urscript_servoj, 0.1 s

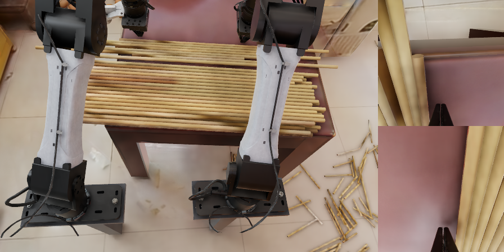R joints -9 134 107 -56 -1 86, 472 -255 19, 12 0 -99, -99 9 -12, 3. L joints -14 143 124 -64 -1 -99, 498 58 22, 12 -1 -99, 99 -8 12, 3. Camera -124 -36 608, 46 -6 -89, -5 -100 4
servoj([-0.1639, 2.3343, 1.8688, -0.9845, -0.0158, 1.4927]) # right
rq_move(246) # right
servoj([-0.2426, 2.5022, 2.1728, -1.1235, -0.0106, -1.7357]) # left
rq_move(248) # left

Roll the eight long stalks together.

servoj([-0.1643, 2.3367, 1.8755, -0.9949, -0.0179, 1.4905]) # right
servoj([-0.2426, 2.5022, 2.1728, -1.1223, -0.0106, -1.7352]) # left
rq_move(244) # left
